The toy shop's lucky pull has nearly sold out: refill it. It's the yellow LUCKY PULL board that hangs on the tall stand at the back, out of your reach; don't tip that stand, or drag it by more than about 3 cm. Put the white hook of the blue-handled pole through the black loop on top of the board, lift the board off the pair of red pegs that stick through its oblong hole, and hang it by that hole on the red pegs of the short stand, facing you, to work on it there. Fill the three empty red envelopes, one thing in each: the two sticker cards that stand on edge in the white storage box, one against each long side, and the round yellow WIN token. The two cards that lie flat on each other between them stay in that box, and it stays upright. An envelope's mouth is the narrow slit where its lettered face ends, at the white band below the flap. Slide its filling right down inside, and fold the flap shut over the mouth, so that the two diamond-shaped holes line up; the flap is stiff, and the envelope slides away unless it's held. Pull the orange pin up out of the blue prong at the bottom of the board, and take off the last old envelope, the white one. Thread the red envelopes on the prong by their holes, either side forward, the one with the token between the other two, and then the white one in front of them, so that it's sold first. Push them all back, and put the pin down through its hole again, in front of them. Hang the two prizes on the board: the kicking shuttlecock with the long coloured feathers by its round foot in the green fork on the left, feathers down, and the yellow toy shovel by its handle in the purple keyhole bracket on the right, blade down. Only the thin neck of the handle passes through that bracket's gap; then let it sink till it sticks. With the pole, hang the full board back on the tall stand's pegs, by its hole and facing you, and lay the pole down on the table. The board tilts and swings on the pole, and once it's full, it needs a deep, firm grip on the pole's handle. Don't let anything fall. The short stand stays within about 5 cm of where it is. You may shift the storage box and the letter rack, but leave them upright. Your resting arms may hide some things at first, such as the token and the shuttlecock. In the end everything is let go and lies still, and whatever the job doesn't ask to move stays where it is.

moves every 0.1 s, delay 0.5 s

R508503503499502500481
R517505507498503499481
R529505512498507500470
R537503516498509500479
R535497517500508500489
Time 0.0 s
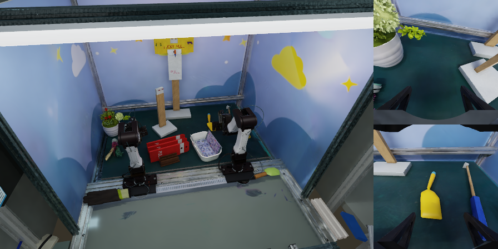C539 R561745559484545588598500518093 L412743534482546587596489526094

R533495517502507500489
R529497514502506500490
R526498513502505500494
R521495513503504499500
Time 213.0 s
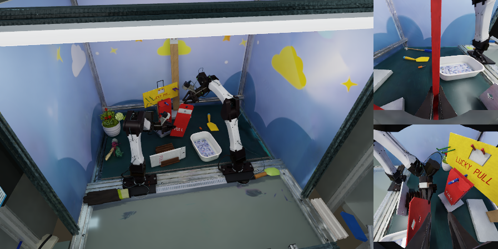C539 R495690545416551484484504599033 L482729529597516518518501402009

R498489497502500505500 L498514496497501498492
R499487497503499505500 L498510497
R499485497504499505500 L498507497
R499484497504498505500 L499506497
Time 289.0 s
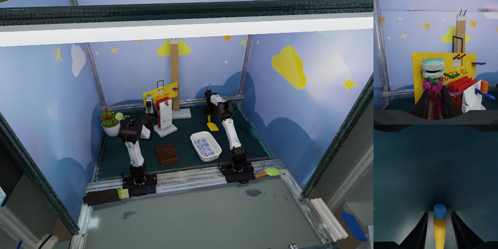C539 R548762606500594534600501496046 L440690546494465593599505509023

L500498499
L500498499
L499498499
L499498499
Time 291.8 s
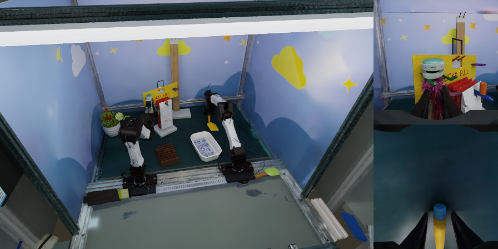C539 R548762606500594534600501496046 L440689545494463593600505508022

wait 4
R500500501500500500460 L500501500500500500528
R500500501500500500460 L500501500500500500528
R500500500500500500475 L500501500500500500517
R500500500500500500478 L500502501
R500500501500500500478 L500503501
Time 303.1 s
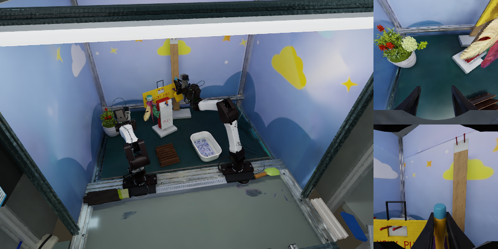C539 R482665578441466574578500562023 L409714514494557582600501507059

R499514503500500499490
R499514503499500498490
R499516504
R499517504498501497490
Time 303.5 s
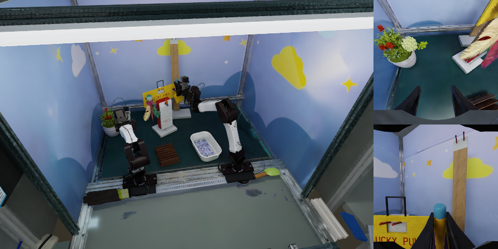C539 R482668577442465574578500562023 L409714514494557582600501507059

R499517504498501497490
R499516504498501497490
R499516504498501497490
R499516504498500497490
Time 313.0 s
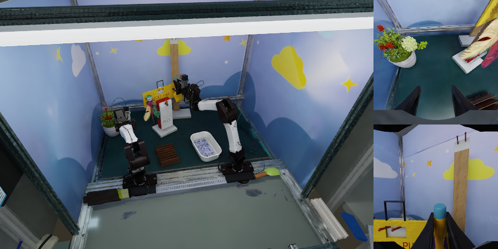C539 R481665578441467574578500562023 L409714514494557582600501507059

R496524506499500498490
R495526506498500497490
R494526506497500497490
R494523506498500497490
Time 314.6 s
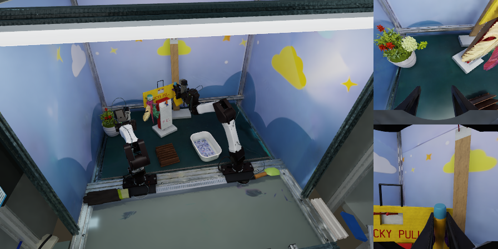C539 R480675579441468574579500562023 L409714514494557582600501507059

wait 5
R500499500500499500524
R500499500500500500524
R500499499500500501521
hold
R502500501
R502501502
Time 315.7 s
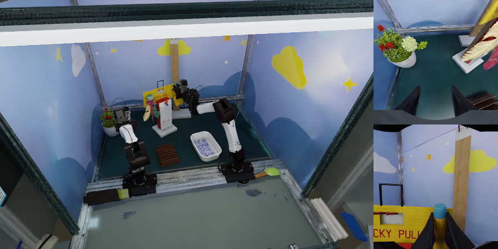C539 R480675579441468574579499562024 L409714514494557582600501507059

R508498491501501502500
R515496481502501503500
R524503476500502502500
R533496473500503503500
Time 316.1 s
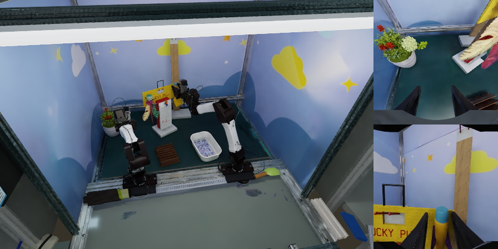C539 R480674579440467573578498563046 L409714514494557582600501507059

R532483476502503505500
R534486484500504505500
R535495491497506504500
R540508496494507501500
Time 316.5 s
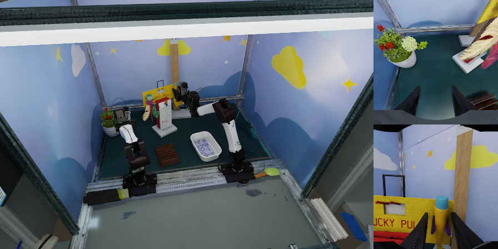C539 R481681577440471574578498563046 L409714514494557582600501507059

R533503499495507502500
R534502500495507502500
R535504498494507501500
R541511498492508500500
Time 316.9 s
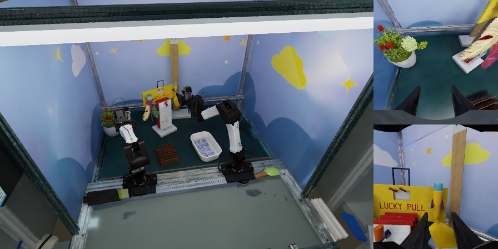C539 R489685571441474576579499561046 L409714514494557582600501507059

R533505499494507501500
R532507499494507501500
R533511498493507500500
R541517498492508499500
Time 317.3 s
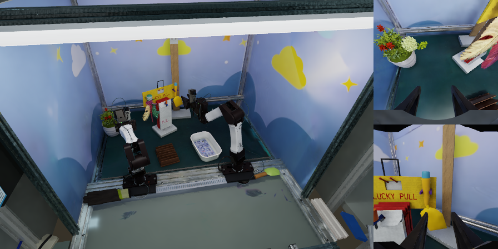C539 R498692570445481581583502556046 L409714514494557582600501507059

R532508499494506500500
R531508499494506500500
R532511498493506500500
R538517496492506499500
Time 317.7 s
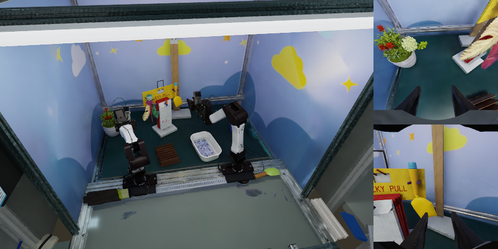C539 R508698570450488586586504551046 L409714514494557582600501507059

R541519497491507499500
R539519497491507499500
R538519497491506499500
R526511497494504499500
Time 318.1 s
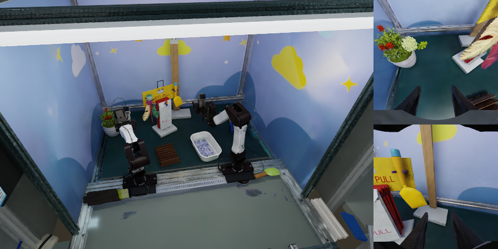C539 R518704569456495589589505545046 L409714514494557582600501507059

R526512496494504499500
R528513496494504499500
R536517496492506499500
R527511497494504499500
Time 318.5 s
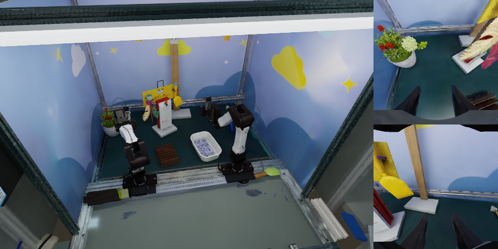C539 R531713569464506593593506536046 L409714514494557582600501507059

R525512497494504499500
R526515497494504498500
R534520497492505497500
R527515497494504497500
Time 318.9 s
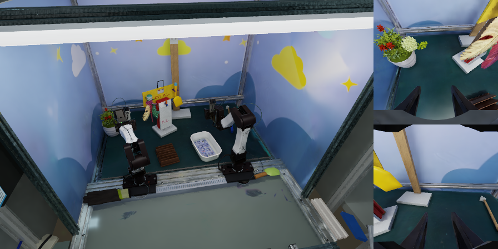C539 R541719569470514594595506530046 L408714514494557582600501507059

R526515497494504497500
R528516496494504497500
R535521497492506497500
R526516497494504497500
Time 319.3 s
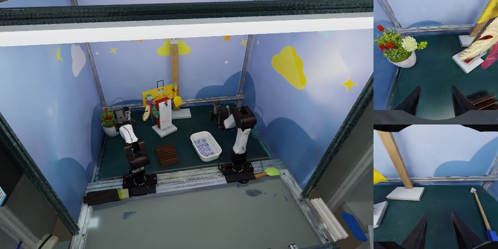C539 R550726569476521595597506523046 L408714514494557582600501507059

R525518497493503497500
R527522497492504497500
R536528497490506496500
R526523496492504497500
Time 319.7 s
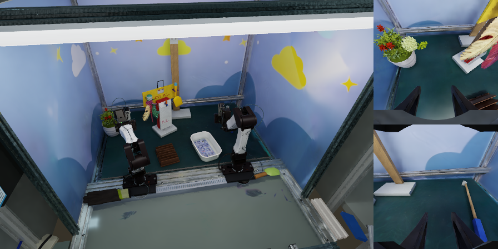C539 R560732568483528594599505516046 L408714514494557582600501507059

R524520497492503497500
R522517498493503498500
R525517499494504498500
R522514500495504498500
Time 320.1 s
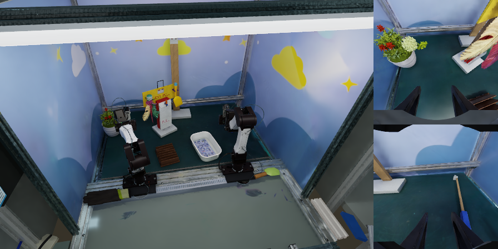C539 R570737568490534594600504509046 L408714514494557582600501507059

R516509501496502498500
R513505502497502499500
R511503502
R510501503499502499500
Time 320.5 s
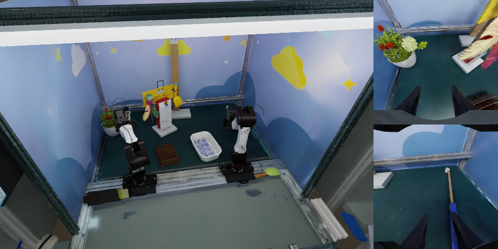C539 R579743567497541591600502503046 L408714514494557582600501507059

R510500503
R509499504500502499500
R511499504
R509497505500502499500
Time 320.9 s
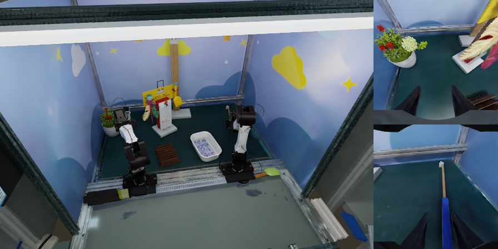C539 R585748566501546589600501498046 L408714514494557582600501507059

R507494505
R504493506
R503493505
R503494504
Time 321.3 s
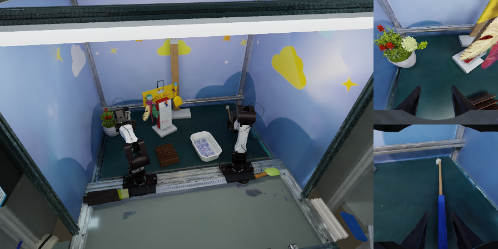C539 R587750566503548588600501496046 L408714514494557582600501507059

R503494504
R503494504
R503494504
R502496502
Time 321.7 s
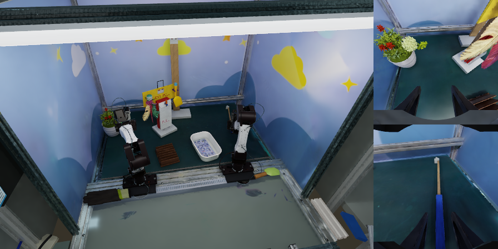C539 R589751566504548588600501495046 L408714514494557582600501507059

R501498501
hold
R501498500
R500497500
R500497500
R500497501
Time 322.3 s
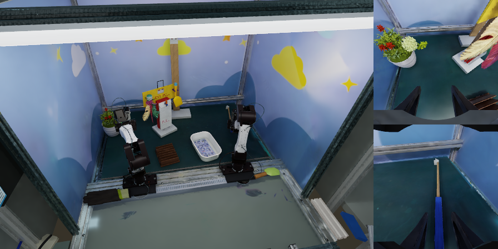C539 R589750567504548588600500495046 L408714514494557582600501507059

R500497501
R500497501
R500498500
hold
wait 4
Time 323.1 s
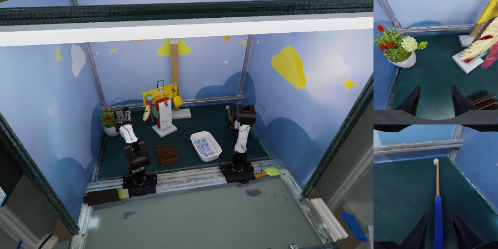C539 R589750567504548588600500495046 L408714514494557582600501507059

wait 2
R498503504503499500500
R497506507506498500500
R497516509505499500500
R497525507
R497522504
R498518502501499500500
R498514501500499500500
